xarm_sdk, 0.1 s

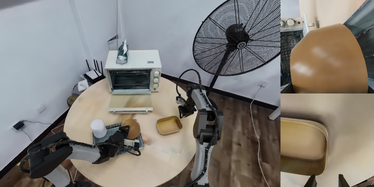R 423 -318 101, -3 12 -99, 38 -92 -12, 30. L 299 46 84, 83 -32 -46, -43 17 -89, 83. Camera -122 -64 873, 70 4 -72, 5 -100 -1
right.set_servo_cartesian([422.6, -317.5, 101.0, -172.9, -1.1, 22.3])
right.set_gripper_position(278)
left.set_servo_cartesian([299.3, 45.9, 84.5, -117.1, 0.1, -111.1])
left.set_gripper_position(756)

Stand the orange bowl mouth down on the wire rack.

right.set_servo_cartesian([419.6, -317.6, 98.7, -172.5, -0.1, 21.9])
right.set_gripper_position(279)
left.set_servo_cartesian([299.2, 52.6, 74.5, -116.3, 1.0, -109.5])
left.set_gripper_position(662)
